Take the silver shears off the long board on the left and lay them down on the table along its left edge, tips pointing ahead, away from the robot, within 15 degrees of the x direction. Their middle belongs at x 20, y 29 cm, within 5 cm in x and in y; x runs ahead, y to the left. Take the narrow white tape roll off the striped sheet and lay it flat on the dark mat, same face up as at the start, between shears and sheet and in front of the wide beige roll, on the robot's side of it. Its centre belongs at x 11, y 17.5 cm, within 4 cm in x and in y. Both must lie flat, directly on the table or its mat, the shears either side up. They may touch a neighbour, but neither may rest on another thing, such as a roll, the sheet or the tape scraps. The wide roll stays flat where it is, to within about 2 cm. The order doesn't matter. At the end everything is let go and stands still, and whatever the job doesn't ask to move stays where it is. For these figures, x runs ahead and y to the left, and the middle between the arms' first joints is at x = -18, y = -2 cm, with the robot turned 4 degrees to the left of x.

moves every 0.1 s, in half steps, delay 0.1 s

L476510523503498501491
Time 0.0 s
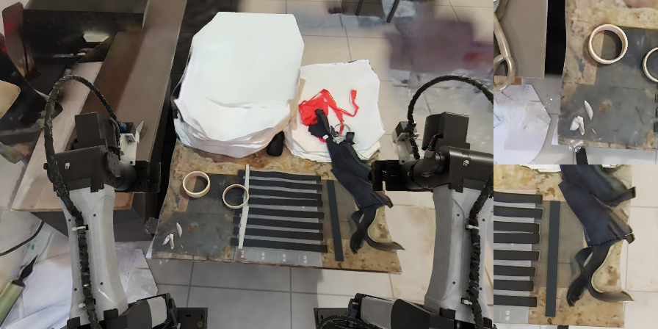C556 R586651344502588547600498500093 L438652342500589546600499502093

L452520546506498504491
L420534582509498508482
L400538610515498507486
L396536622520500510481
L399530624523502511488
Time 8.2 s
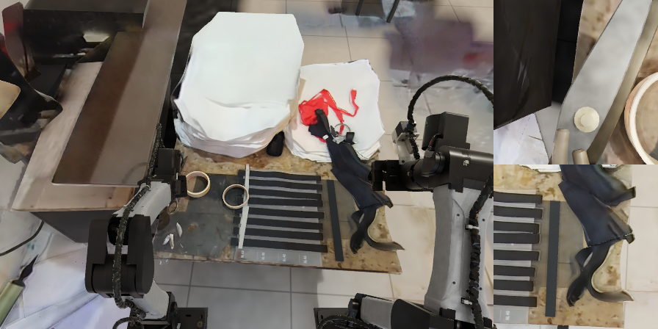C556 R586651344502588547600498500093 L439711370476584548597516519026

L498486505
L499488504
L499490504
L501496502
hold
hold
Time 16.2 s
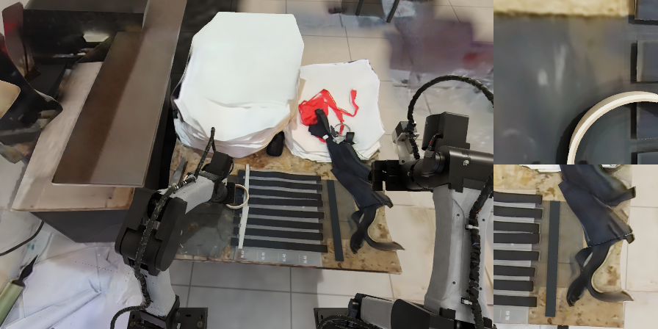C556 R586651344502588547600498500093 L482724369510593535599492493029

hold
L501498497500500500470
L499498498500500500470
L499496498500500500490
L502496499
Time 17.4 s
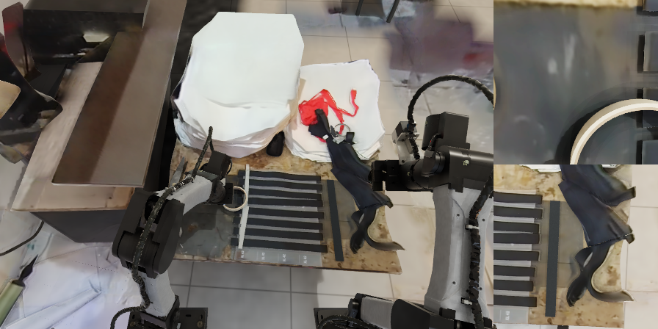C556 R586651344502588547600498500093 L480722367510594534599492494004

L499456504
L502466506
L502470506
L503468509
L503468509506502500496
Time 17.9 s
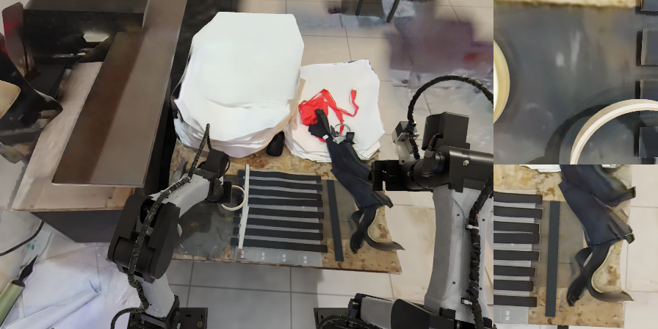C556 R586651344502588547600498500093 L480719366510594533600492494004

L503470509506502500496
L503478508
L501490502
hold
L499504498
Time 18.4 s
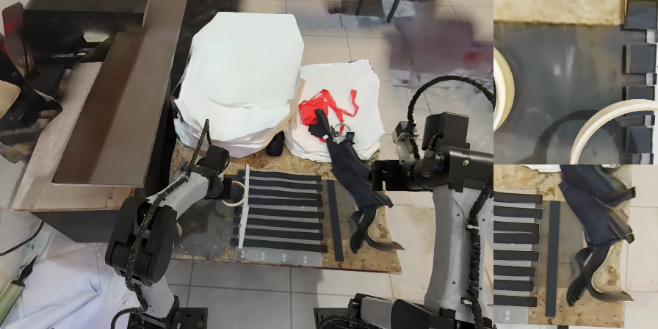C556 R586651344502588547600498500093 L480715368510593536599491493004

hold
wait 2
L479502482
L457502462499500504496
L430504437501500508496
L416504427499500511496
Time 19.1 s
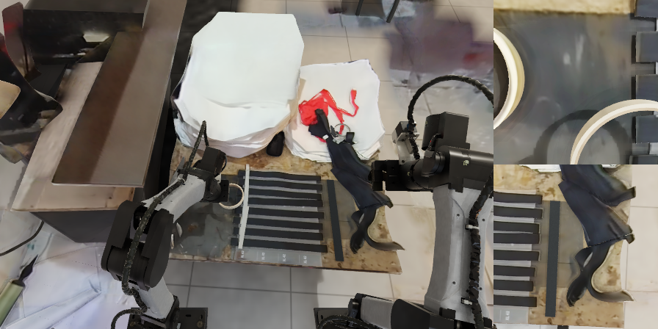C556 R586651344502588547600498500093 L477715364509593535599492493004

L417508429499500511496
L421512436499502511496
L436530444499504511496
L450542452497504510496
L471550472498504507496
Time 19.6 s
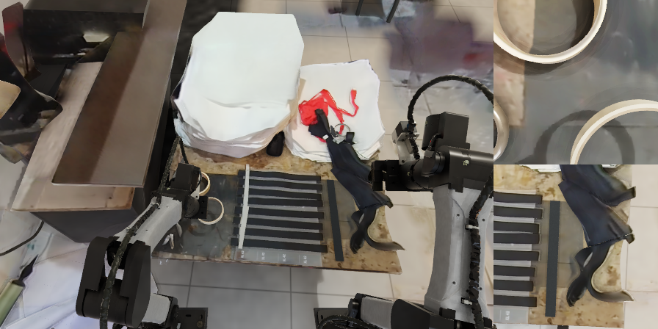C556 R586651344502588547600498500093 L462715351505593536600497494004

L485550493
L493540504
L496538506
L494530502
L494524500
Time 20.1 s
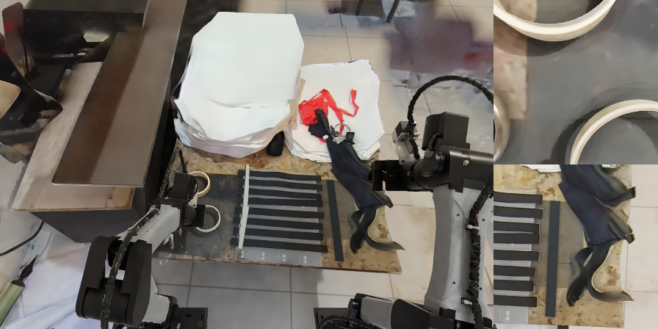C556 R586651344502588547600498500093 L460721349504593536600499492004

L495520498
L494520496
L494520494
L493522492
L494518494
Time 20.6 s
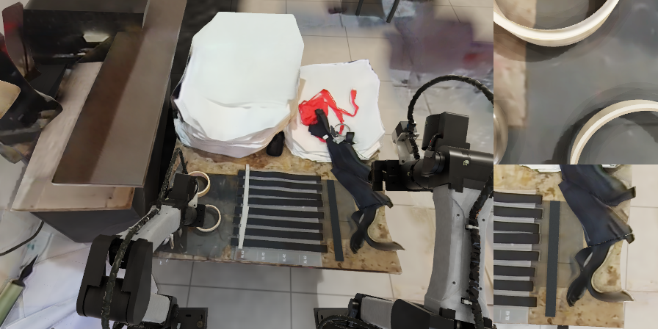C556 R586651344502588547600498500093 L460722350504593537600499492004

L495510498
hold
hold
hold
hold
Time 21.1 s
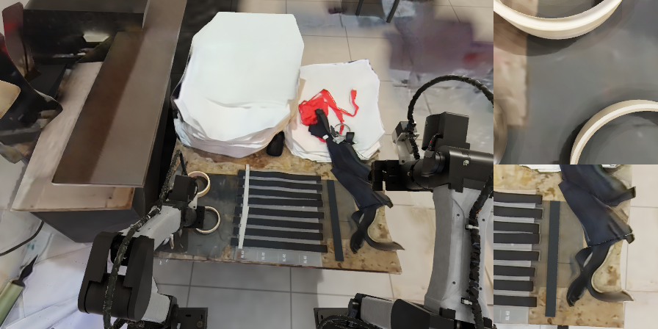C556 R586651344502588547600498500093 L459724349503593536600500493004

hold
L499500498500500500518
L499498498500500500518
L501496497500500500514
L501494497
L499470498
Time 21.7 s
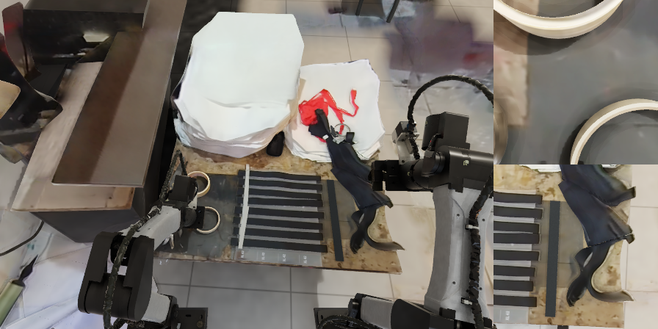C556 R586651344502588547600498500093 L459724349503593536600500493021

L501444497
L500398494504500501500
L501362496512500498500
L499360485513500500500
L499378473508500499500
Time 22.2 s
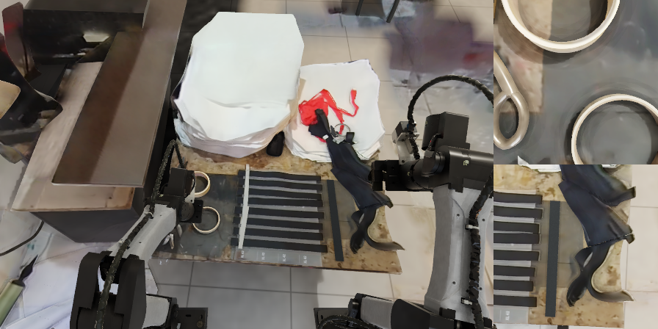C556 R586651344502588547600498500093 L459710350503591541600500493021

L500418468
L500444470496500501500
L501466478
L501478485
L504480492
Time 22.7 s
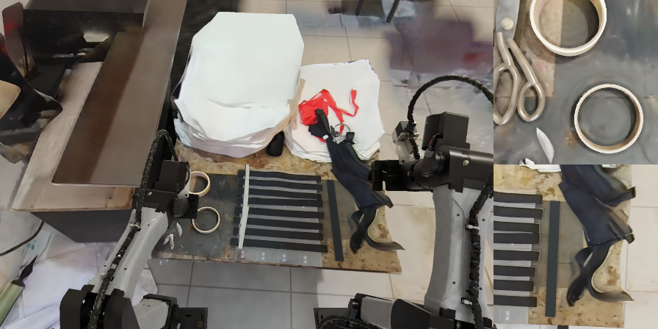C556 R586651344502588547600498500093 L458697347503590543600500493021

L504478499
L504476501
L504476501
L503478503
L503486501
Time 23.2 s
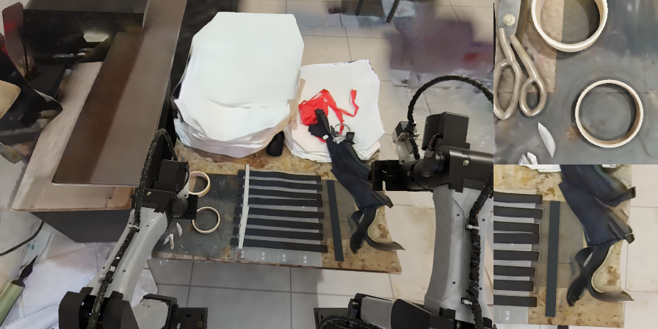C556 R586651344502588547600498500093 L458696346502590543600500493021

L502496499
hold
hold
hold
hold
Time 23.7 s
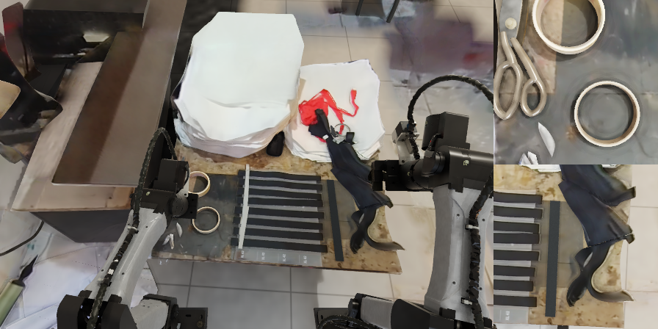C556 R586651344502588547600498500093 L458695346503590544600500493021

hold
hold
hold
hold
hold
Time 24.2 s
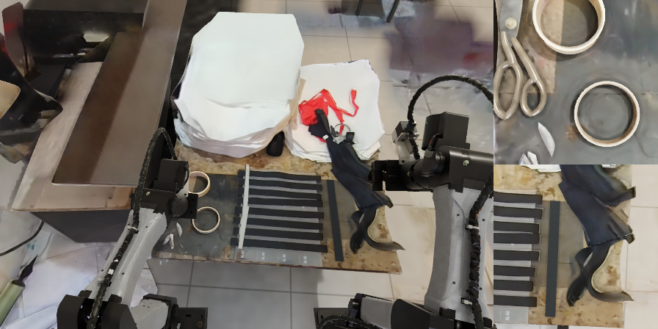C556 R586651344502588547600498500093 L458695346503590544600500493021

hold
hold
hold
hold
hold
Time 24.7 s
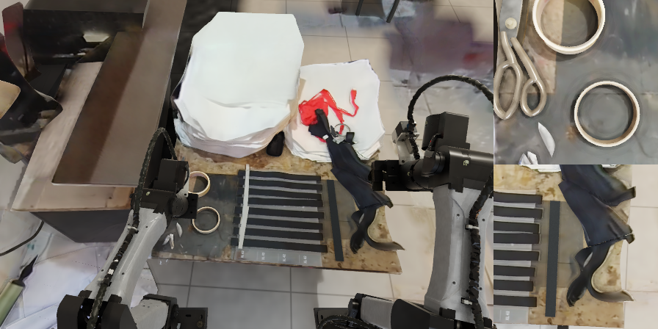C556 R586651344502588547600498500093 L458695346503590544600500493021

done
